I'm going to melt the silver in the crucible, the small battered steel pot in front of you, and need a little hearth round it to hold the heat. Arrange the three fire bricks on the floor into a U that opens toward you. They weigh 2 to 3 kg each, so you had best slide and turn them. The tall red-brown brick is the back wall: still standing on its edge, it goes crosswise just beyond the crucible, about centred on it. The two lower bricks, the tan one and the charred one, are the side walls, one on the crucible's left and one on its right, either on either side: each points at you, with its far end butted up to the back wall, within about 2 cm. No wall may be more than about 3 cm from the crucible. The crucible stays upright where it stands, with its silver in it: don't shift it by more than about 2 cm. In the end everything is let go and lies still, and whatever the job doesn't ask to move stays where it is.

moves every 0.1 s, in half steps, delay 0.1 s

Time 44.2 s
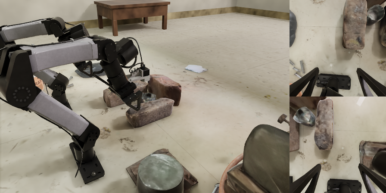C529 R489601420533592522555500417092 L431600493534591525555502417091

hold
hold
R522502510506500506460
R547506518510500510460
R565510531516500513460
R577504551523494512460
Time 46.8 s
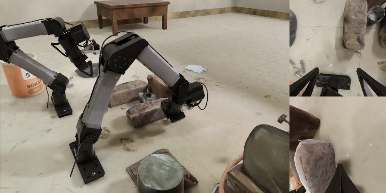C529 R527636447490582556541554427000 L431600493534591525556502417091

R485464549521498502500
R479464548524496506500
R473466549525494509500
R468466551527492510500
R464464554527492512500
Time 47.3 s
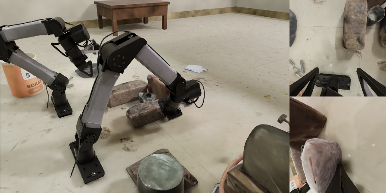C529 R525635450489580558541557429000 L431600493534591525556502417091

R462464559527492510500
R460464565527490510500
R460464567527490510500
R458464570527490510500
R456464574527488510500
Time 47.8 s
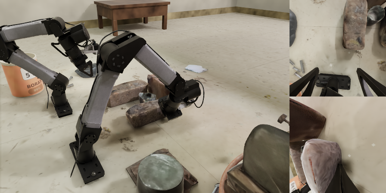C529 R525635450490581558539557428000 L431600493534591525556502417091

R455464576528488508500
R472466553524490506500
R486468531520494504500
R501470510517496502500
R516472491512500499500
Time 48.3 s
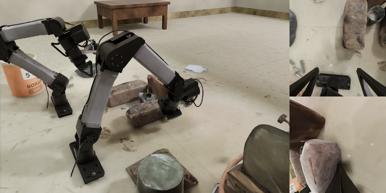C529 R525635450491582557539555426000 L431600493534591525556502417091

R525456475511500497500
R527440462507500495500
R524408447502498488540
R517380439495494479540
R498366431487494473540
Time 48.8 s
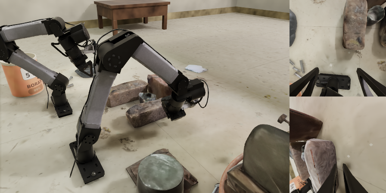C529 R529627441496583556540553425039 L431600493534591525556502417091

R481368426481494472540
R454380425477494476540
R438392426474496477525
R451428447480498487509
R470464470489498494500
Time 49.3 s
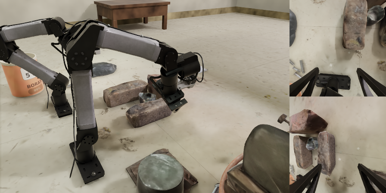C529 R524605429512588546550535421090 L431600493534591525556502417091

R487496486494498503500
R496506495497498505500
R498504499
hold
hold
